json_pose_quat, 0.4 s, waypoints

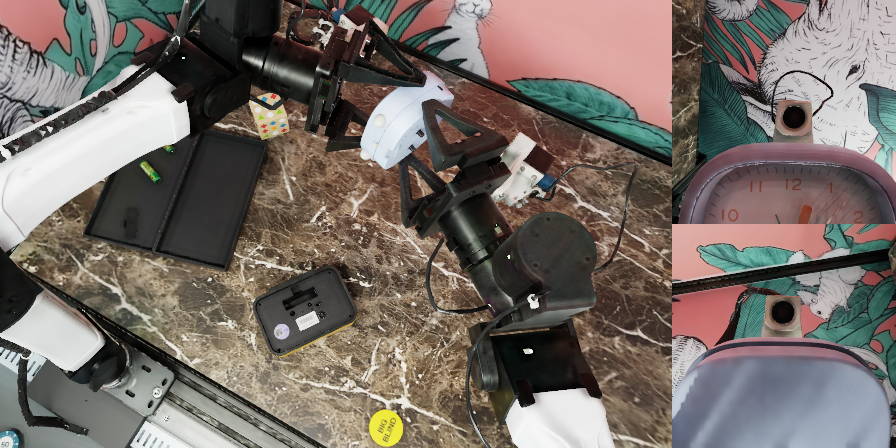R 388 25 333, 60 80 -3, -14 7 -99, 88. L 407 61 332, 17 -98 -14, 17 -11 98, 95. Camera 134 -11 753, 29 15 -94, 47 -88 0
{"right": {"position": [0.388, 0.025, 0.333], "rotation": [0.677, -0.660, 0.278, -0.169], "gripper": 0.088}, "left": {"position": [0.407, 0.061, 0.332], "rotation": [0.657, 0.744, 0.119, 0.007], "gripper": 0.095}}

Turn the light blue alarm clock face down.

{"right": {"position": [0.378, 0.012, 0.327], "rotation": [0.679, -0.658, 0.277, -0.170], "gripper": 0.047}, "left": {"position": [0.421, 0.096, 0.336], "rotation": [0.659, 0.744, 0.114, 0.011], "gripper": 0.096}}
